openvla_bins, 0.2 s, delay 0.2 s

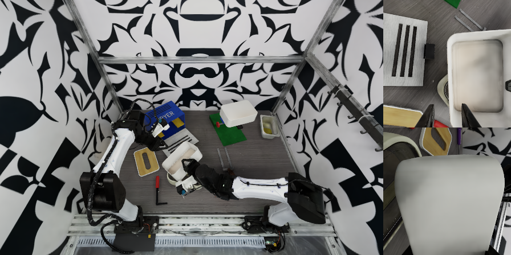R -24 181 783, -60 -28 75, -42 -68 -59, 60. L -136 89 803, 62 36 70, 60 36 -72, 33. Camera 894, 0 -62 -78

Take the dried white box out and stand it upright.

127 128 127 129 128 128 121 128 128 128 128 128 128 86
